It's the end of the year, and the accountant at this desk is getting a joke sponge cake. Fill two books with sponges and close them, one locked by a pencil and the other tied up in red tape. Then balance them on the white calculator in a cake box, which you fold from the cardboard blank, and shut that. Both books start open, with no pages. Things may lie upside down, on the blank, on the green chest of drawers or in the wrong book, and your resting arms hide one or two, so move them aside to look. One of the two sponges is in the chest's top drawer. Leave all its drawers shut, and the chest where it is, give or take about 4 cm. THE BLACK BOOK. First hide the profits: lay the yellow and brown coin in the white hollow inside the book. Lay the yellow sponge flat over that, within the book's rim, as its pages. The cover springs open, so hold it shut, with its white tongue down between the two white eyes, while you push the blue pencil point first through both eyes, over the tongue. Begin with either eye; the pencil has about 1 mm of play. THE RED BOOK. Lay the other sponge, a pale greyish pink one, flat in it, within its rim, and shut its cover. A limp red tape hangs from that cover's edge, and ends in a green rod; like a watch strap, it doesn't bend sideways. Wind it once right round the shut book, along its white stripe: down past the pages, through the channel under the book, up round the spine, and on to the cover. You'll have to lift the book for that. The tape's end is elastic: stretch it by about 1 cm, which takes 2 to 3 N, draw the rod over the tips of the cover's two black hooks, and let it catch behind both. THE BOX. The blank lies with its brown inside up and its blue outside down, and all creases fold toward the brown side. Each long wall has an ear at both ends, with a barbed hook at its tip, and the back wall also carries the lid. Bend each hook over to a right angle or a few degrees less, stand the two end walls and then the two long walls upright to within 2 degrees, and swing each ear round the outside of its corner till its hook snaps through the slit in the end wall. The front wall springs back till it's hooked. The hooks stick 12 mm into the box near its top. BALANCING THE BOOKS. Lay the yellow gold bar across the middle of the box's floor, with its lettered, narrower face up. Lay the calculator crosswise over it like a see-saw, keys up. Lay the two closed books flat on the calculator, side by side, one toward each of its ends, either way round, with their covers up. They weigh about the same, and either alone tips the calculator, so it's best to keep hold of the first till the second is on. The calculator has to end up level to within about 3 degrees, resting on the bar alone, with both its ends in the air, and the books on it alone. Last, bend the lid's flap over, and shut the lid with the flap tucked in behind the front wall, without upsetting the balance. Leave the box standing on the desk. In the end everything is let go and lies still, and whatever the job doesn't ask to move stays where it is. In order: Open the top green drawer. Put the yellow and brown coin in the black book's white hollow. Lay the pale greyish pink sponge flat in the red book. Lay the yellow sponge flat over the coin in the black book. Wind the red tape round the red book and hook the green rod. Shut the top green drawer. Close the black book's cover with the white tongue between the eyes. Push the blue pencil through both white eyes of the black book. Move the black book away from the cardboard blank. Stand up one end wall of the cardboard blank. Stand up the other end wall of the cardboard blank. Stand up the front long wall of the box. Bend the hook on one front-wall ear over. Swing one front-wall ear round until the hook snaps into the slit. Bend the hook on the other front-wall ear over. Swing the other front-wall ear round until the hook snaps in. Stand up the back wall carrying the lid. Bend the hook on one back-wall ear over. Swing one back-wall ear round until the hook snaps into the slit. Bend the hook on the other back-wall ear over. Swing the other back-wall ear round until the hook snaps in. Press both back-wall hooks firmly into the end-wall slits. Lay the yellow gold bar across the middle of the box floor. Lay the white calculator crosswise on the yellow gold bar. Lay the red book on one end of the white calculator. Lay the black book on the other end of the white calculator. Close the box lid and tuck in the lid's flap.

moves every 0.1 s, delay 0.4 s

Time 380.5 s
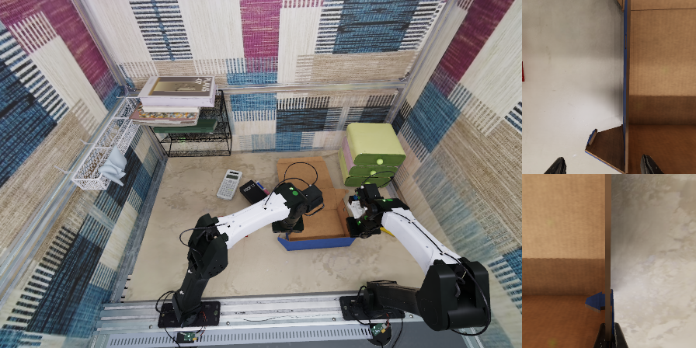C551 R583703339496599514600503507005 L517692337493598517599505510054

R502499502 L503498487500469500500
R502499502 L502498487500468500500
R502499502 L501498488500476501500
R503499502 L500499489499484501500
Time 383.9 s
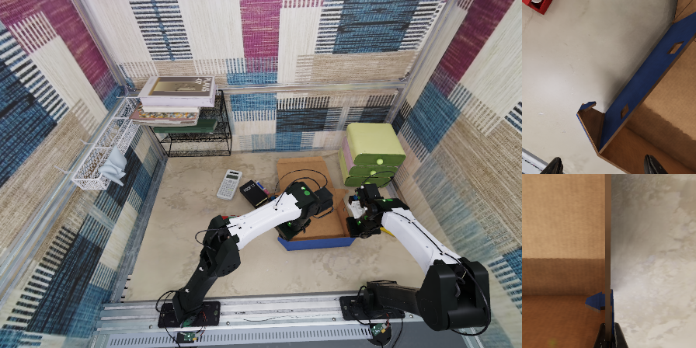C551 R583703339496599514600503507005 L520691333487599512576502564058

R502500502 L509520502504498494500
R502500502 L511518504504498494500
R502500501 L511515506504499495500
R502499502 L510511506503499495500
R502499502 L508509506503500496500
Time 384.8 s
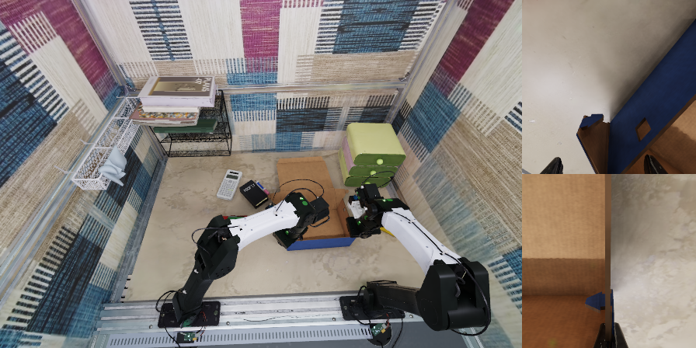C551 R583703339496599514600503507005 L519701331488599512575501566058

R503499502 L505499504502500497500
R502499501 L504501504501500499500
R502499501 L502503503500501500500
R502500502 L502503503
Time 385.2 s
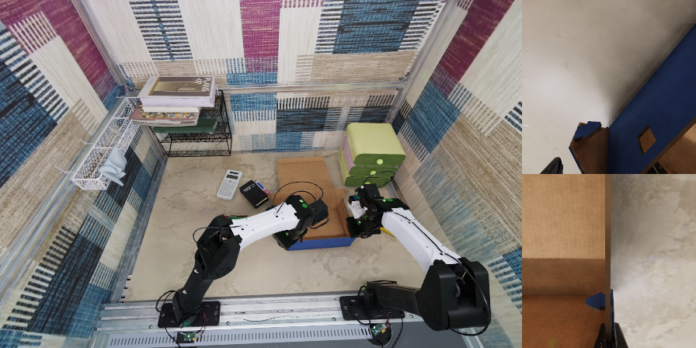C551 R583703339496599514600503507005 L520704331488599512575501566058

R502499502 L502503503
R502499501 L502503503
R503499502 L502503503
R503500502 L502503503
R502499502 L502503503
R502499501 L502503503
R502499502 L502503503
R502500502 L502503502
R502499502 L502504501
R502499502 L502504501
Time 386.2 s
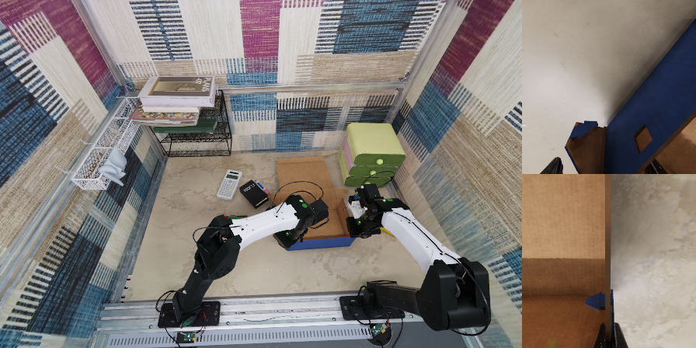C551 R583703339496599514600503507005 L520704331489599512575500566058

R502500501 L501504501
R502500501 L501504501
R503499502 L500504500
R503500501 L500503500
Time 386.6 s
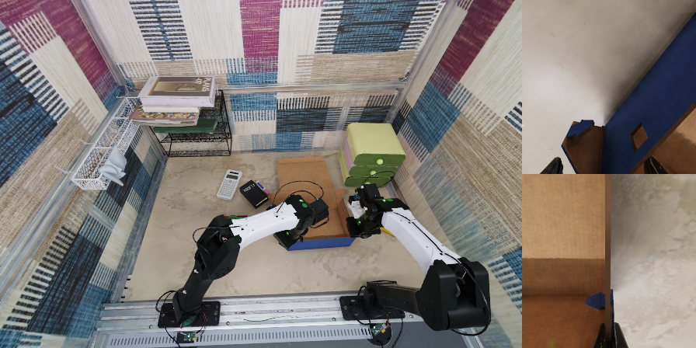C551 R583703339496599514600503507005 L520703331489599513575500566058

R502499502 L500503500
R502499502 L500504500
R502500501 L500504500
R503500502 L500503500
R502500502 L498501502501505500495
R502499502 L495499504501510499495
R502499502 L493500505501514499489
R502499502 L490497506502516500492
R502499502 L495492506502518498489
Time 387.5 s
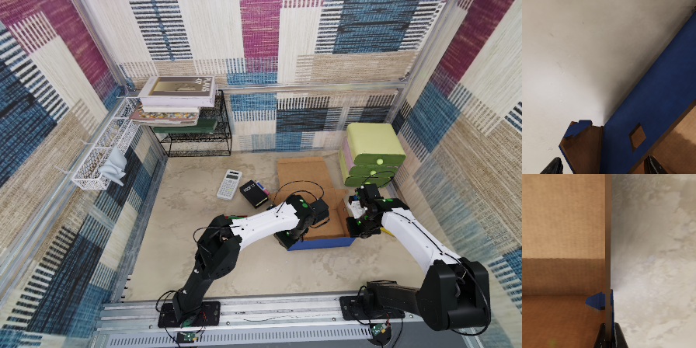C551 R583703339496599514600503507005 L521703331490599513576499565057

R502500502 L499490505503521497493
R503500502 L501491504502522497489
R503499502 L502492504502523497492
R503499502 L502492503502523497488
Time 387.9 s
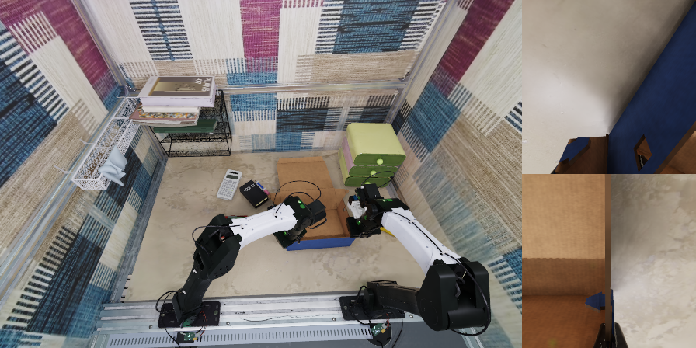C551 R583703339496599514600503506005 L519706332490599513584501555044

R502500501 L502492501501523497492
R502500501 L503492500501524497489
R502500502 L503493498500524498492
R503500502 L505495498500518498490
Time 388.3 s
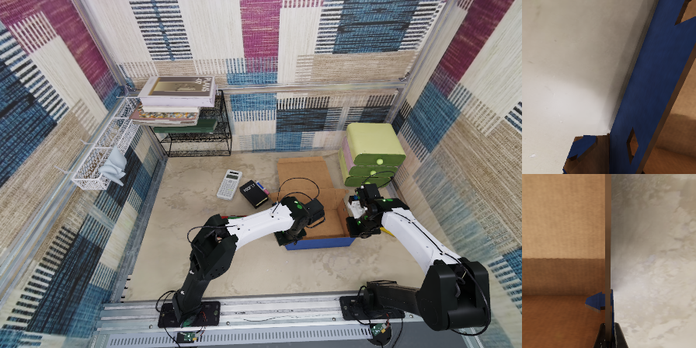C551 R583703339496599514600503506005 L519705333494599515593500536030

R503500502 L507496498500511499494
R502500502 L507497499500505499500
R502500502 L506499499499502500500
R502500502 L507503499
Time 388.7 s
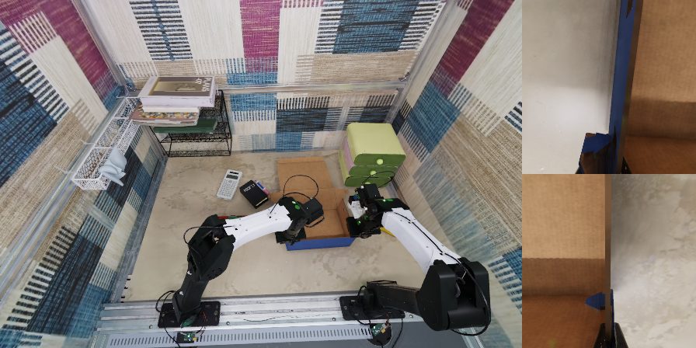C551 R583703339496599514600503506005 L520705333499599516599499514017

R503500502 L507503499
R503500502 L507503499
R503500502 L505500500501501499500
R502500502 L503498500502500499500
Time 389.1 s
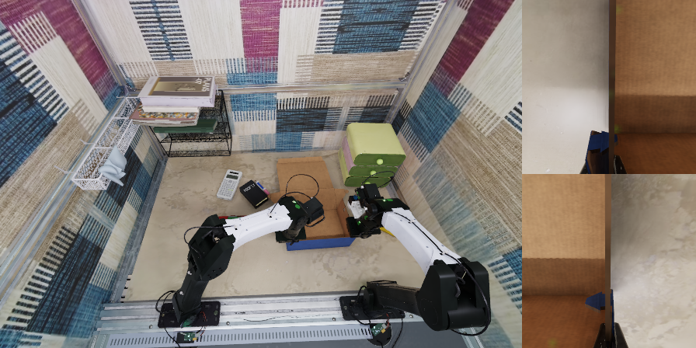C551 R583703339496599514600503507005 L521705333498599515600500509013

R502500502 L503498500502500499488
R502500502 L503498500502500499488
R502500502
R502500502
R503500502
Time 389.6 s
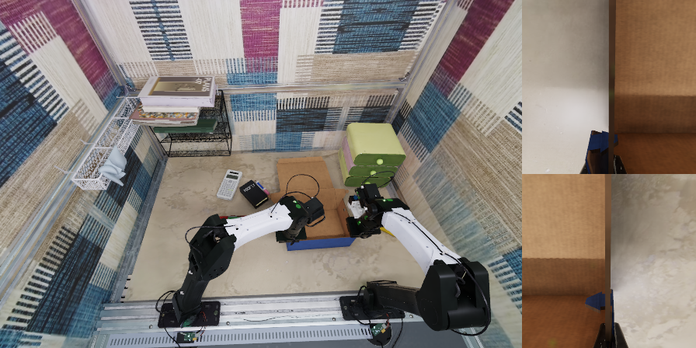C551 R583703339496599514600503507005 L521705333499599515600500508009

R503500502
R503500502
R502500502
R502500502
R502500502 L499499501
R503500502 L499498501
R503500502 L499499501
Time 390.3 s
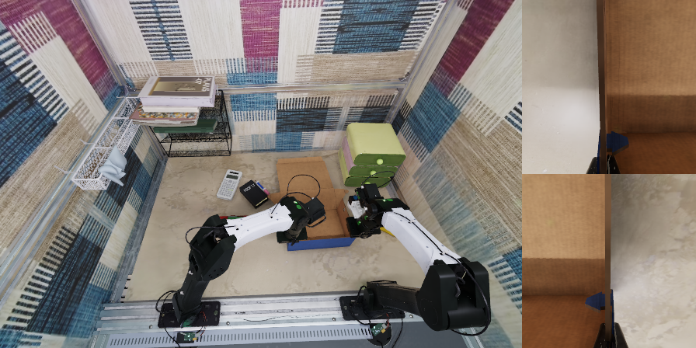C551 R583703339496599514600503507005 L522705333499599516600500508005

R503500502 L499499501
R503500501 L499499501
R503500501 L499499501
R502500501 L499498501
R502500501 L499498501
R502500501 L499498501
R502500501 L499498501
R505501496 L504500498500500501496
R509502491499502500496 L508503494500501502496
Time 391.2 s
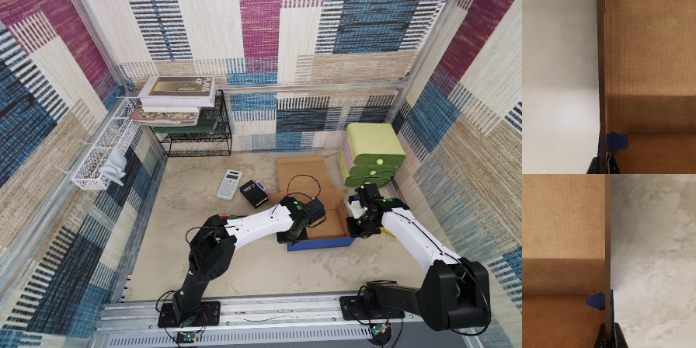C551 R583703339496599514600503507005 L522705333499599516600500509005

R511502488 L512502492
R511504484497502501496 L515504491499502502496
R510506484497502501496 L515505491498502503496
R509507485497502502496 L515506491498502503496
R508507486497502502496 L511506493498502502496
R507506487497501501496 L508507494
R504506489497501501496 L505507496
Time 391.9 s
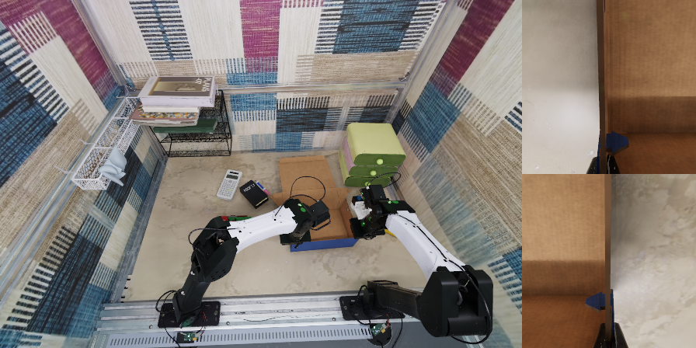C551 R586702337497599516600502507005 L525704332499598518600500509005

R503506490497501501496 L503504499499501500496
R502506492497502501496 L502502501
R502505495498502500496 L502502501
R503504497 L502502501
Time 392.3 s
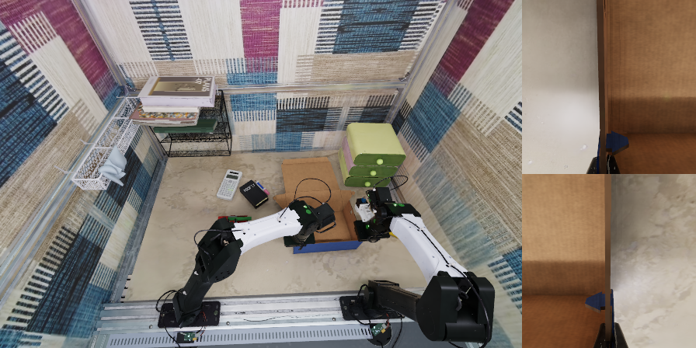C551 R589702335496599515600503507005 L527704330498598517600500508005

R504504499499502499496 L502502501
R503504499 L502502501
R503504499 L501502501
R503504499 L502502501
R503504499 L502502501
R504504499 L502502501
R503504499 L502502501
R503504499 L502502501
R502504499 L501502501
R502504499 L501502500
R501504499 L500502500
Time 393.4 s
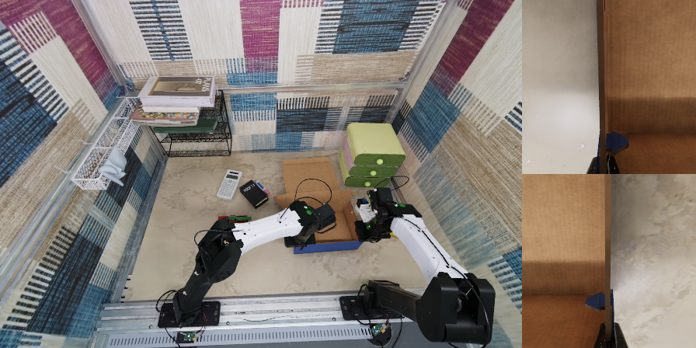C551 R589702335496599515600503506005 L528704330499598518600500508005

R501504499 L500502500
R501504499 L500502500
R501504499 L500502500
R501504499 L500502500
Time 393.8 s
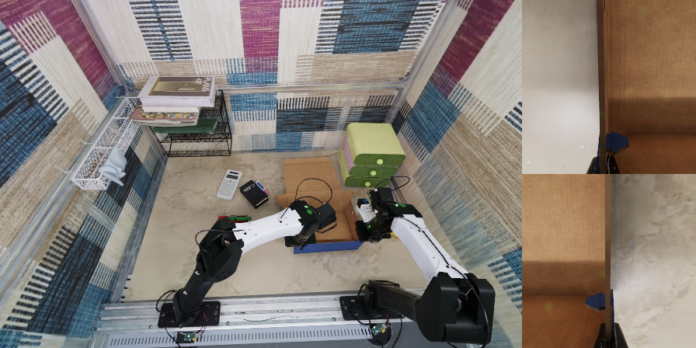C551 R589702335496599515600503506005 L528704330498598518600500507005

R501504499 L500502499
R501503499 L500502499
R501502499
R501501499
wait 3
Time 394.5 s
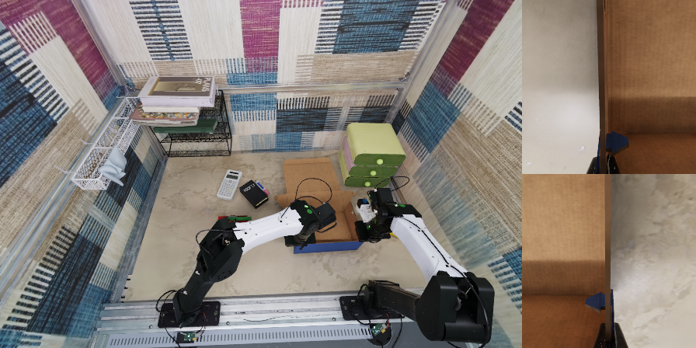C551 R589702335496599515600503505005 L528704330498599517600501507005

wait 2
L500501501
R501500500 L500501500500500500518
R501499500 L500501500500500500518
L500490500500500500514
R498497501 L499482500
R498497501 L499477500
R497497501 L496482498
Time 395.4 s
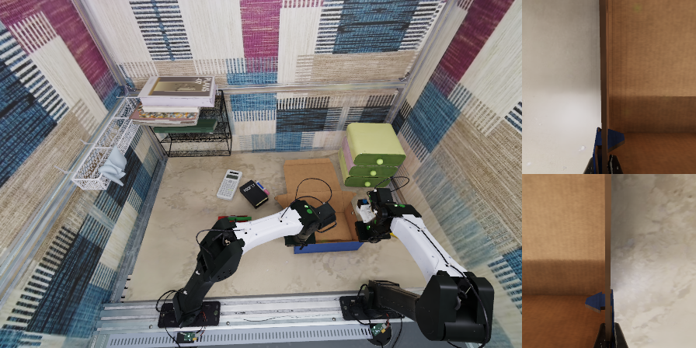C551 R590703335498599514600502504005 L528704330498599517600501507015

R497497501 L493486496498500504500
R497497501 L493489496498500504500
R497497501 L494490496498500504500
R497497501 L494494496498499505500
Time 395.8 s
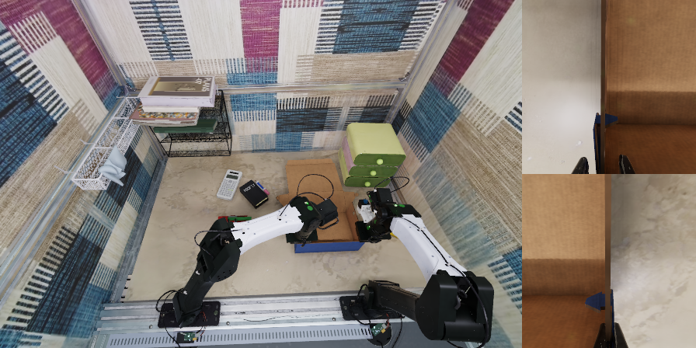C551 R590703335499599514600501503005 L529699331501598518600498507022

R497497501 L494497496498500505500
R498497501 L495501496498500504500
R498497501 L495502495498500504500
R498498501 L496500496499500501500
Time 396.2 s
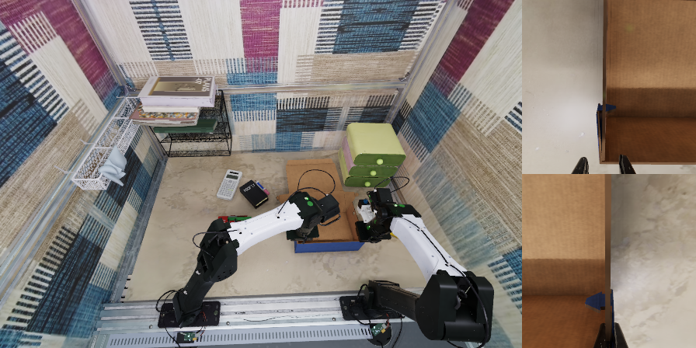C551 R590703335499599514600501503005 L529694331500598518600498507022

R498497501 L498498496499500499500
R498498501 L498498496
R499498501 L498498497
R499498501 L498497497
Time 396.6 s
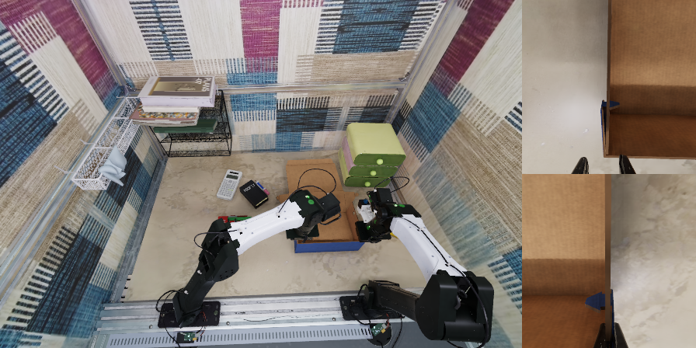C551 R590703335499599514600501503005 L529692331499599517600500507022

R498498501 L498497498
R498497501 L498497498
R498498501 L498497498
R499498501 L498497498
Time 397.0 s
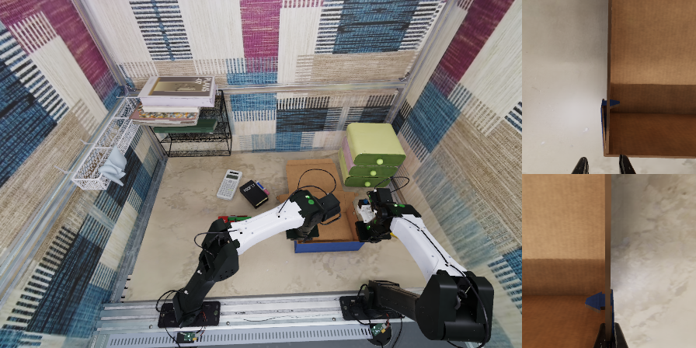C551 R590703335499599514600501503005 L529693330499599516600500506022

R499498501 L498497498
R498498501 L498497498
R498498501 L499496499
R498498501 L500495499
R499497501 L500495500
R499497501 L500495499
R498498501 L500495500
R498498501 L500489499500500500500
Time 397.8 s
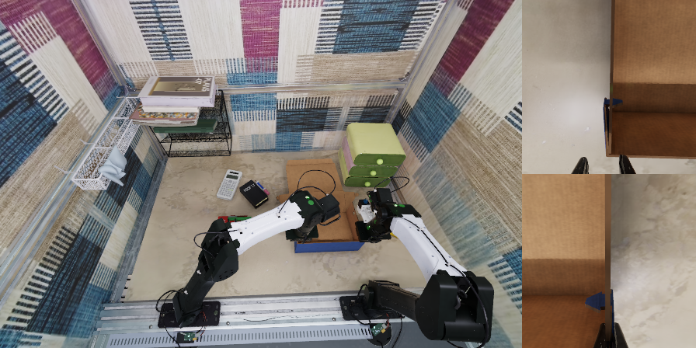C551 R590703335499599514600501503005 L528693330498599516600501506022

R498498501 L499483499500500501500
R499498501 L497470514501502495500
R499498501 L494465528501504489500
R498498501 L483479545500507487533
R498498501 L476486560500509484533
R499498501 L477494567501513482516
R499498501 L485501568502516481500
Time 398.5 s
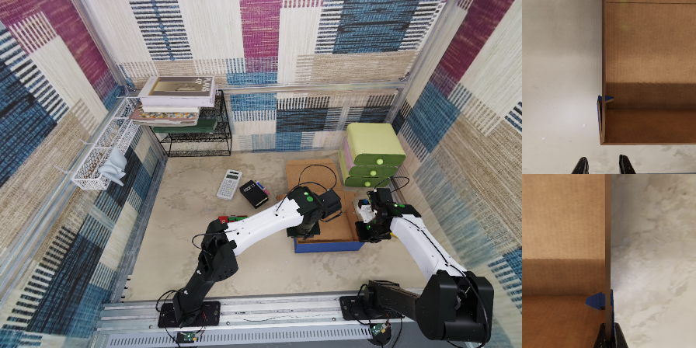C551 R590703335499599514600501503005 L529688332502599517600497505022

R499498501 L493507570503518480500
R498498501 L497509572503518479500
R498498501 L498529565502518480500
R499498501 L497548557501518480500
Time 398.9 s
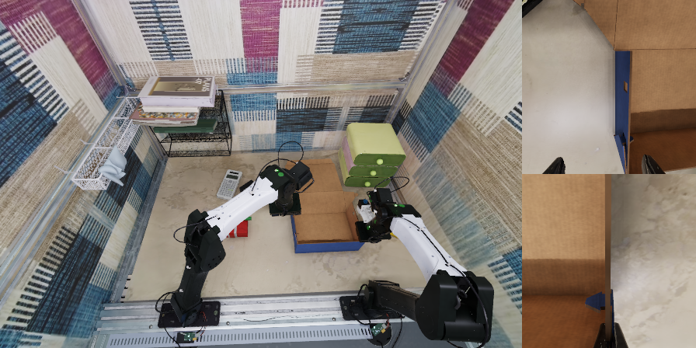C551 R590703335498599514600501503005 L518684351516598515599484503055

R499498501 L502551535502517482500
R499498501 L508545521505515482500
R499498501 L514529513507512484500
R498498501 L518516510508510485500
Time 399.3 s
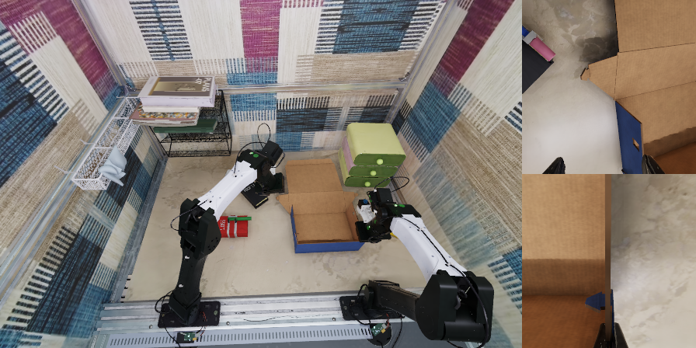C551 R590703335498599514600501503005 L511688373534593515594466492055

R498498501 L517500512509507488500
R499498501 L514495511507504491500
R499498501 L509492510506502494500
R499498501 L507492507504501497500
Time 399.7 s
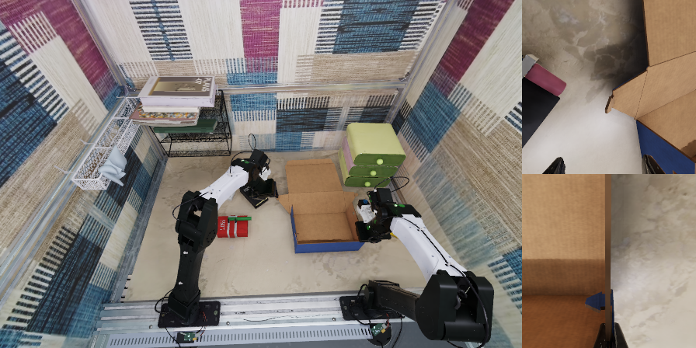C551 R590703335498599514600501503005 L508704377546588508588456484055

R499498501 L505493505503501497500
R499498501 L505493505503501498500
R498498501 L504493506503500498500
R498498501 L504493505503500498500
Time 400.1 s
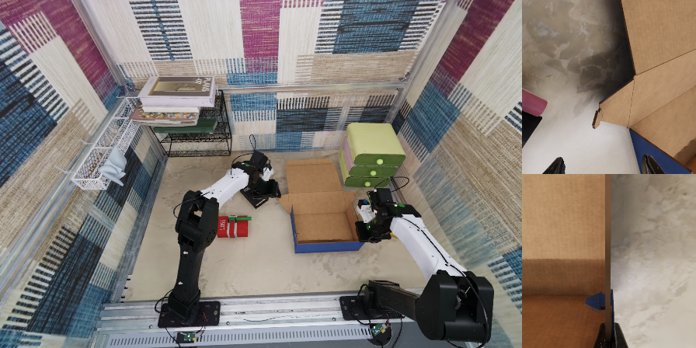C551 R590703335498599514600501503005 L510705379551585511585451479055

R499498501 L503493506503500498500
R499498501 L503493506503500498500
R499498501 L503493506503500498500
R499498501 L504493506503500497500
R499498501 L504493506503500498500
R498498501 L504493505503500498500
R499498501 L504493505502500498500
R499498501 L503494505502500498500
R498498501 L503493505503500498500
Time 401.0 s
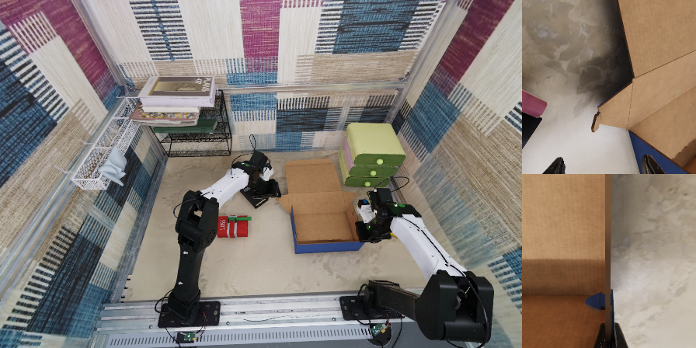C551 R590703335498599514600501504005 L510705379551585511585451479055

R499498501 L503493505502500498500
R499498502 L503493505502500498500
R499498502 L510503507501500497500
R499498502 L516512509499500497500
R499498502 L520517511498500496500
R499498502 L523523510497501496500
R499499502 L523527505496501496500
L522524503496501496500
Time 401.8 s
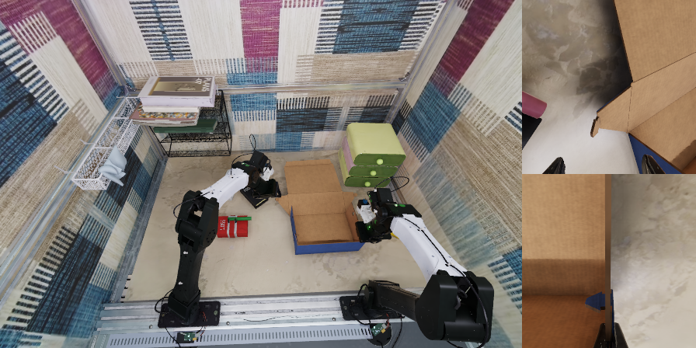C551 R590703334498599514600501505005 L511704380552585511585451479055

L518517503497501497500
L517514505497500497500
L516513505498500497500
L515515503497500497500
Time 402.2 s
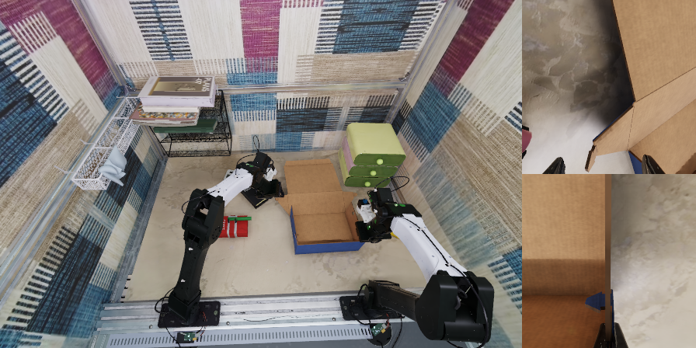C551 R590703335498599514600501505005 L515710382553584509584450479055

L513517501496501498500
L512514501497501498500
L510511500498501498500
L504506498498500499500
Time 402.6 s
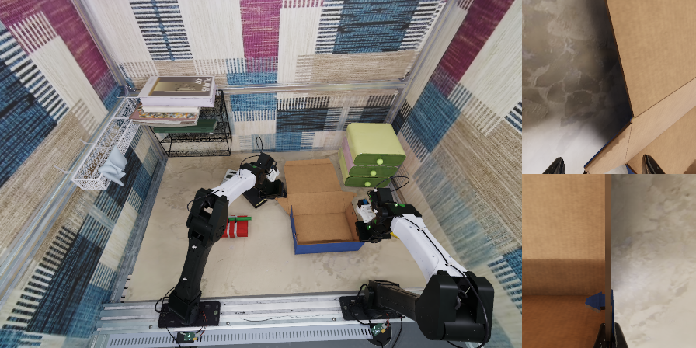C551 R590703335498599514600502505005 L517712383554584509583449480055

L500502498499500500500
L500502498
L500503498
L500503498
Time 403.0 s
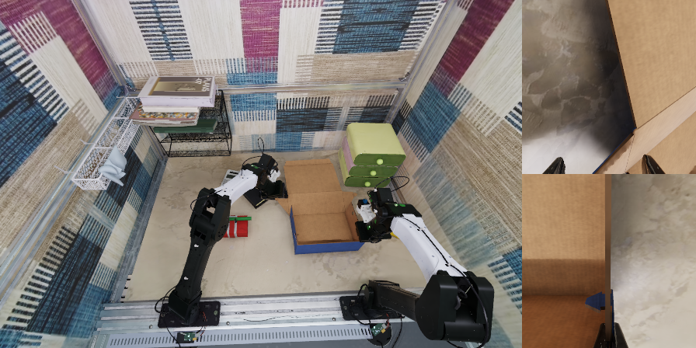C551 R590703335498599514600502505005 L519714384554584508583448480055

L500502498
L501503498
L501503498
L501503498
L500503498
L500503498
L501502498
L500503498
L500503498
L500503498
L504508498498500501492
L507514499497500501492
L508513498497499502489
L509512497497499502493
L505501495498499501488
L503490496500499500492
L501482497501499500487
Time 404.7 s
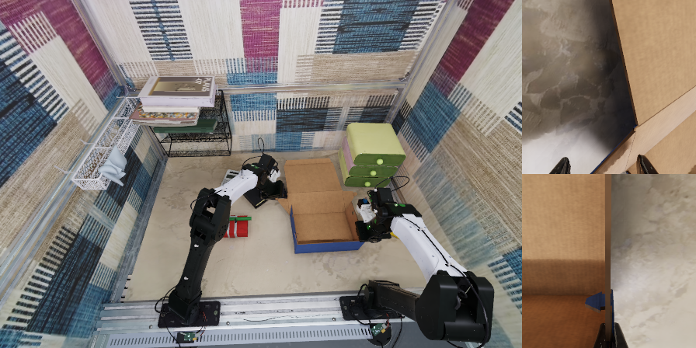C551 R590702335498599514600502505005 L519714384554584507583448481046

L502475497502499499491
L504473497503500498485
L506473497503500498490
L508476498503500498488
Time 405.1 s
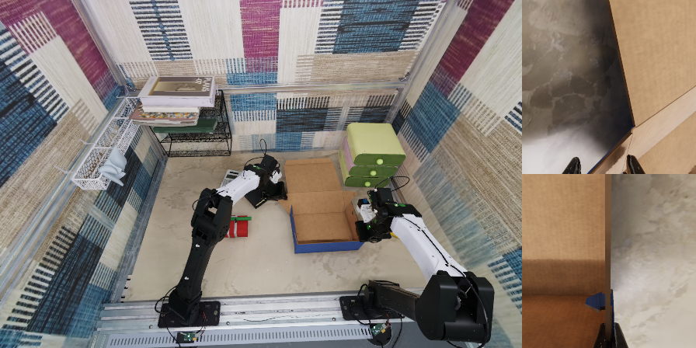C551 R590702335498599515600502505005 L520715382553585506584449482031

L510479499503500498493
L509481500503500498500
L505484502503499498500
L504488503502499498500
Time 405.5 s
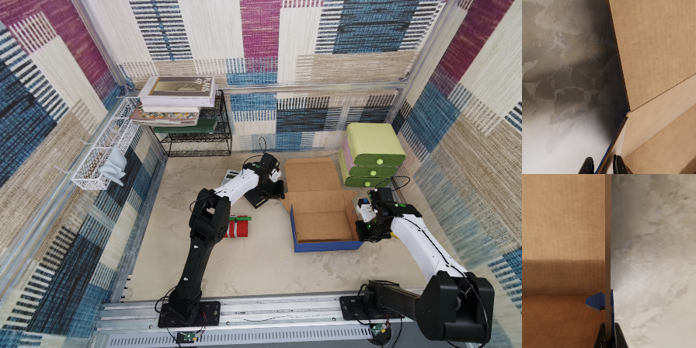C551 R590702335497599515600502504005 L519711382552585507584449482012

L504491503
L504494502501500498500
L504497502
L504500502500500498500
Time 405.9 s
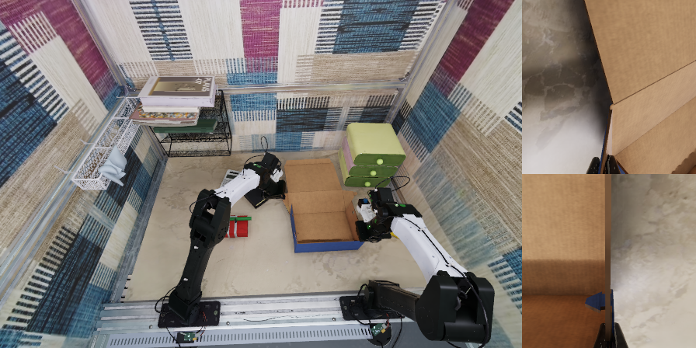C551 R590702335497599515600502504005 L521710381553585507584449481005

L503501502
L504501502500500498495
L504501502500500498495
L501502503
L501503503
L501502503
L501503503
L501503503
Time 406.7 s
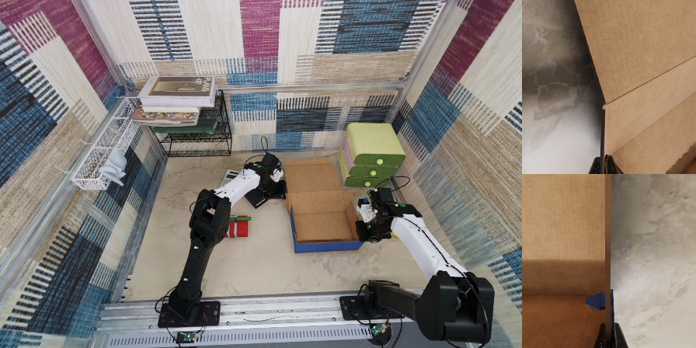C551 R590702335497599515600502504005 L522710380554584506583447481003

L501503503
L501503503
L501503503
L500502503
L500503503
L501502503
L501502503
L500503503
L500502503
L500502503
L500502503
L501497502507500501499
L501491501513499501499
L501487498517500501499
R498499501 L500482500521500502499
R498499501 L501482501522501502499
R499499502 L502483501521501502499
R499499502 L502483501521501501499
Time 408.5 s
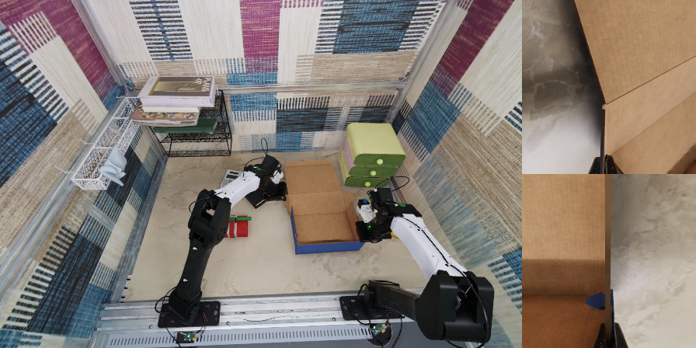C551 R590703335499599514600501505005 L522711379555583508583447481003

L502483501521502501499
R499499502 L502483501522502501499
R500499502502502501496 L502483501522502502499
R500499502502502501496 L502483500522501502499
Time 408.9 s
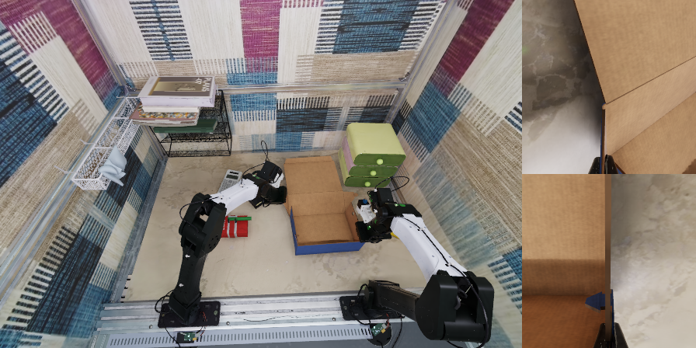C551 R590703334498599514600501506005 L521709376554582521584452474003

R499499502 L502483500522501502499
R499499502 L502484500522501502499
R499499502 L502484500522501502499
R499499502 L502484499521501502499
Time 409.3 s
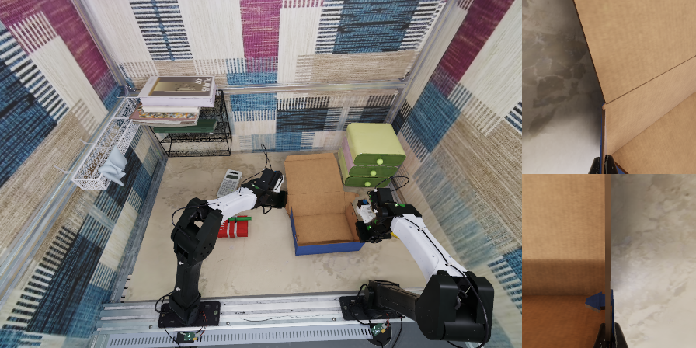C551 R590703334498599513600501506005 L522708374553578533584457467003

R499499502 L502484499521501502499
R499499502 L502485498521501502499
R499499502 L501485498521501502499
R499499502 L501485498521501502499
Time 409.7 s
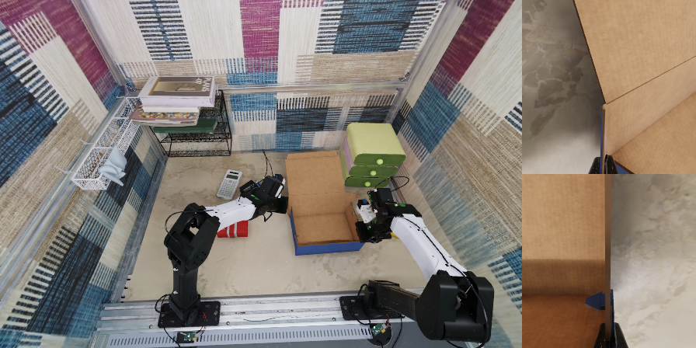C551 R590703334498599513600501506005 L522707372552573544584463461003

R499499502 L501486497521501502499
R499499502 L501486497521500502499
R499499502 L501486496521500502499
R499499502 L501487496521500502499
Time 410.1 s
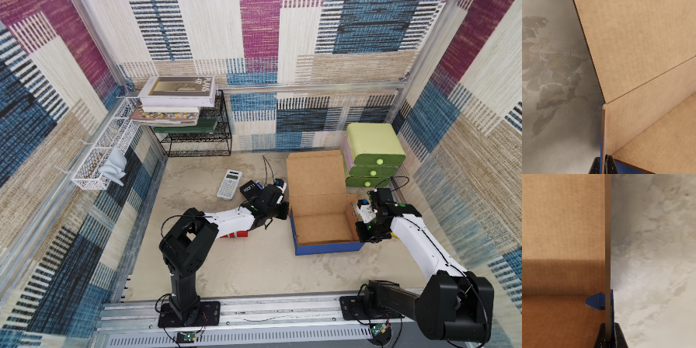C551 R590703334498599514600501506005 L522706369552566555585470456003

R499499502 L501487496521500502499
R499499502 L500492496520500503499
R499499502 L500497495518500503499
R499499502 L499505494517500504499
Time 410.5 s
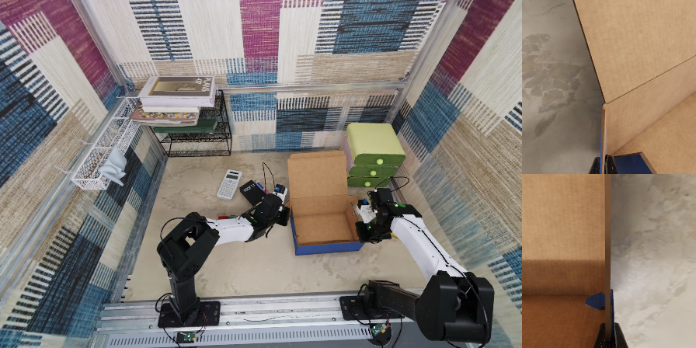C551 R590703334498599514600501506005 L522706367551557564585478452003

L499511494515500505499
L500512496512500505499
L499511495511499505499
R498499501 L497510493512499506499
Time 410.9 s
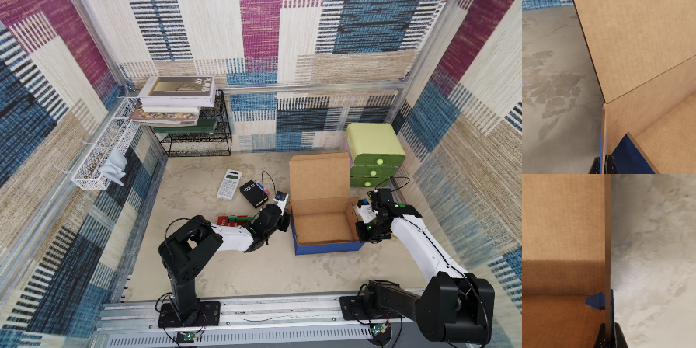C551 R590703334498599515600501506005 L522705365551547572585487449003

R498499501 L497511491513499506499
R498499501 L496511491514499506499
R498499501 L496510494510500505499
L496509496506500505499
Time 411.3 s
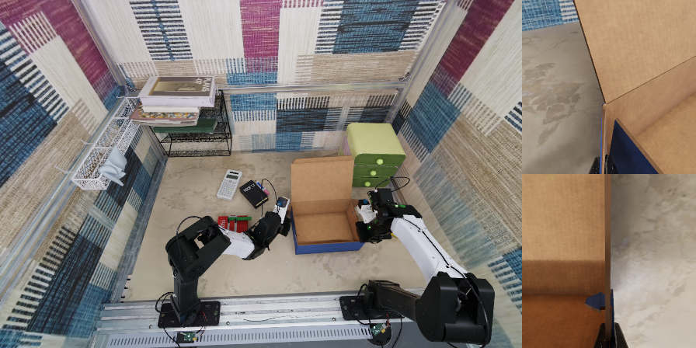C551 R590703335499599515600501505005 L523706363551538577585493448003

L499503499503500504499
L501497500503501502499
L502497500503501502499
L502498500503501503499
